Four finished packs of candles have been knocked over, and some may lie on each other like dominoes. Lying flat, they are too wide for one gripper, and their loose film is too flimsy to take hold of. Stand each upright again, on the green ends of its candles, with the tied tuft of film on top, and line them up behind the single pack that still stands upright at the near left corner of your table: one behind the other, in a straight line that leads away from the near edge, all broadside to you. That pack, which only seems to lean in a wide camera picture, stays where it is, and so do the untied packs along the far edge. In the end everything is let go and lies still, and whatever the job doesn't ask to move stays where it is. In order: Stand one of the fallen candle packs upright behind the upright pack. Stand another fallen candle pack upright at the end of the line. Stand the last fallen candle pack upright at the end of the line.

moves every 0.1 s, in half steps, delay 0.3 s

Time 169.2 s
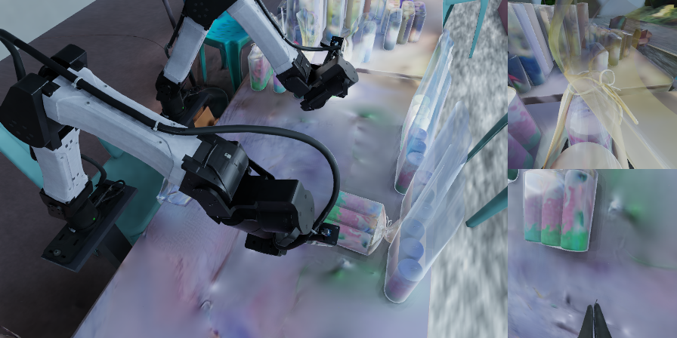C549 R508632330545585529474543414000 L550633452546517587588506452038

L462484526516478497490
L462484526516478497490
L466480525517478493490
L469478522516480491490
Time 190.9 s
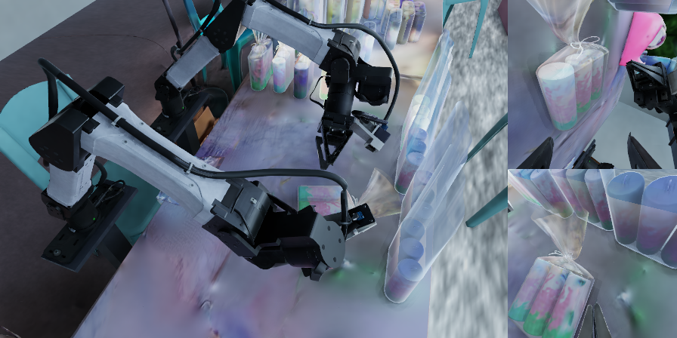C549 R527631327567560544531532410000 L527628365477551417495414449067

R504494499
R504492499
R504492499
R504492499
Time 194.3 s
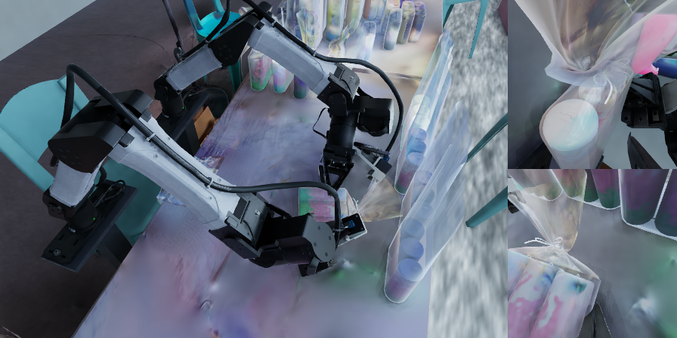C549 R528647332569560540526530408000 L527642355476550417491413451067

R477498578517478501500 L471426446466516498500
R479498569517480501500 L472434456467514501500
R480500558515482500500 L480440466470510503500
R481500541511488501500 L485458479476506505500
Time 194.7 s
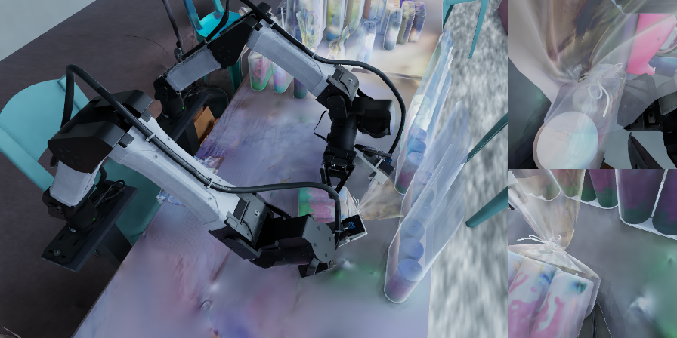C549 R528647332569560540526530408000 L527640351475547415488412455068

R481502529507492502500 L487476491484502509500
R482504524506494500500 L488480495488502508500
R485504519504494501500 L489482497492500509500
R484504515504496501500 L492484500493500506500
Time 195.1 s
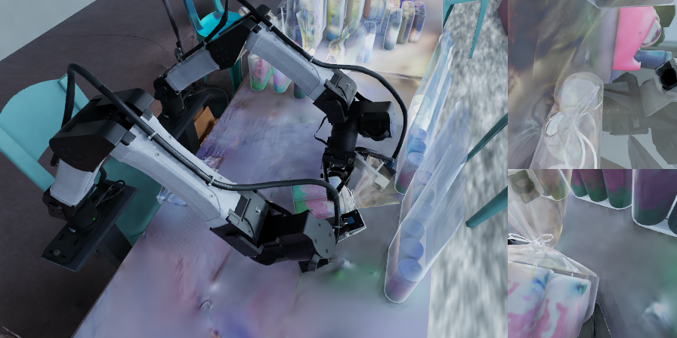C549 R528646335568559543529532410000 L526638347473538412486408464068

R486502508502498501500 L495486504493500506500
R487504504 L497488503495500506500
R487502504 L497486505495500504500
R487502504 L497486505495500504500
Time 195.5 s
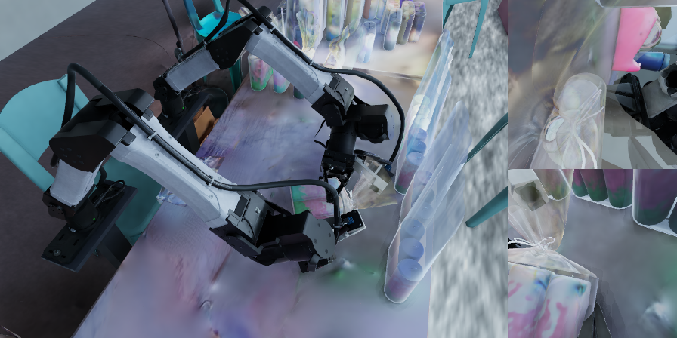C549 R528646335568559543529532410000 L526639347473537411490407464068

R487502506 L497486505495500504500
R487502506 L497486503494500502500
R487502506 L497486503494500502500
R487502506 L499484502494500502500
R488502508 L501480502494500502500
R492498507 L500478500494500500500
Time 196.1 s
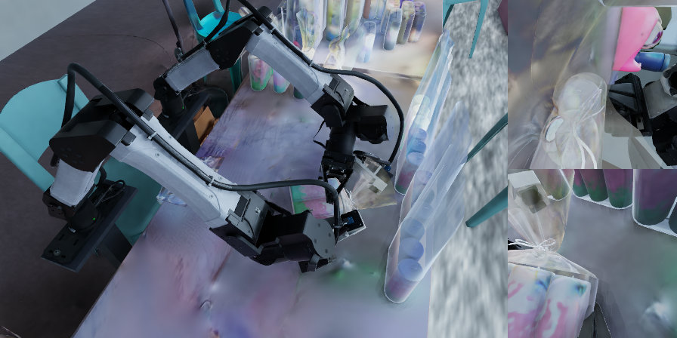C549 R528647335568559543529532410000 L525640347473537411491407464068

R495494506 L500480500
R499492502 L500482500
R501492502 L502480499
R501492502 L502480499
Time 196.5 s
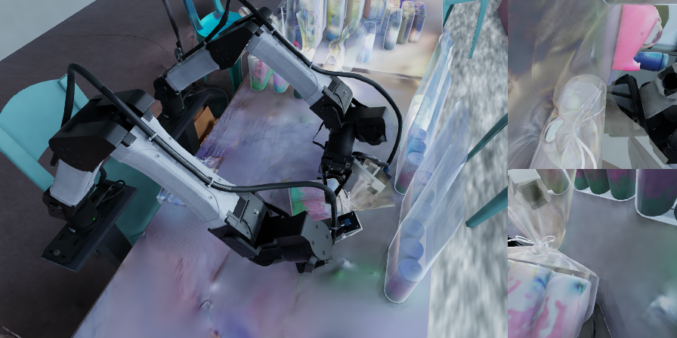C549 R527648335567560543528533410000 L525640347472535411493406465068

R501492502 L502482499
R501494502 L502484499
R501496502 L502490499
L502494499
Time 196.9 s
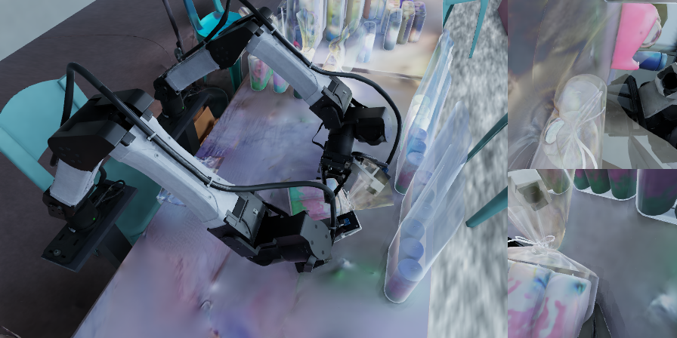C549 R526648335567560544529533410000 L525640347472535410493406466068

hold
hold
L502498499500500500460
L502500499500500500460
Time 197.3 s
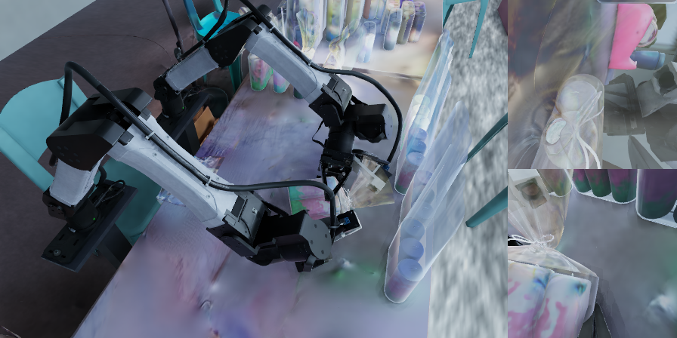C549 R526647335568559544529533410000 L525638347472534410492406467068

L501502498500500500460
R501504504 L499504498498500501461
R501504504498502501500 L502506499500500500461
R501504502 L502510499501500502461
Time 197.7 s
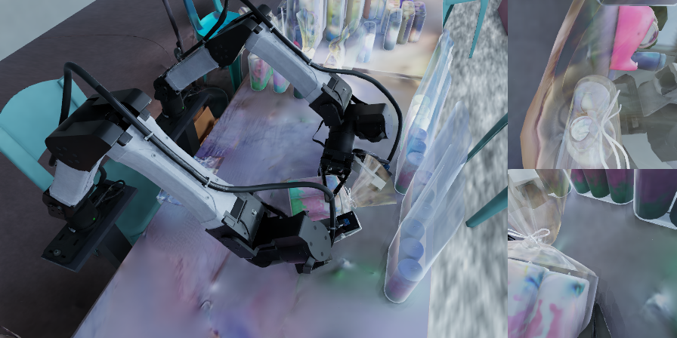C549 R526646335568559544529533410000 L525639348473535410492406466039

R501502498498504501500 L503496497503498503490
R503502491496506501500 L505484496506496505490
R502486470496506501500 L505460496506496505490
R501468448496506501500 L507436494505496503490
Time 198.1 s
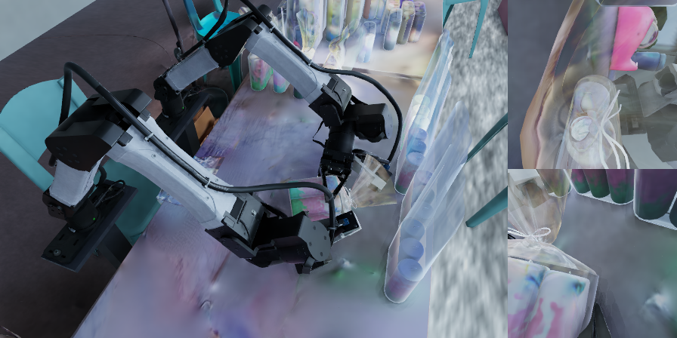C549 R526647335568559544530532410000 L525639348473535410491406466039

R504432430496506499500 L510400491
R517392416493506490500 L511376488496500493490
R524400426489506484500 L513378500505492488490
R524426449489504483500 L514394512518484482490
